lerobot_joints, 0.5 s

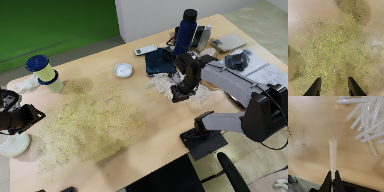R joints 3 64 45 -67 -17 6, 169 -290 100, 6 29 -95, -3 -95 -30, 7. L joints -8 75 65 -55 11 -19, 295 275 173, 37 -25 -89, 8 -95 30, 46. Camera -107 -8 742, 48 -21 -85, -42 -91 -1
{"right_j1.pos": 3.4, "right_j2.pos": 63.7, "right_j3.pos": 44.6, "right_j4.pos": -66.6, "right_j5.pos": -17.0, "right_j6.pos": 5.9, "right_grip.pos": 8, "left_j1.pos": -7.9, "left_j2.pos": 75.1, "left_j3.pos": 64.7, "left_j4.pos": -55.3, "left_j5.pos": 11.2, "left_j6.pos": -18.6, "left_grip.pos": 50}

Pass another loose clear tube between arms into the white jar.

{"right_j1.pos": 18.1, "right_j2.pos": 68.8, "right_j3.pos": 47.6, "right_j4.pos": -55.7, "right_j5.pos": -27.0, "right_j6.pos": 24.2, "right_grip.pos": 0, "left_j1.pos": -19.3, "left_j2.pos": 78.8, "left_j3.pos": 66.5, "left_j4.pos": -52.0, "left_j5.pos": 21.2, "left_j6.pos": -30.5, "left_grip.pos": 50}
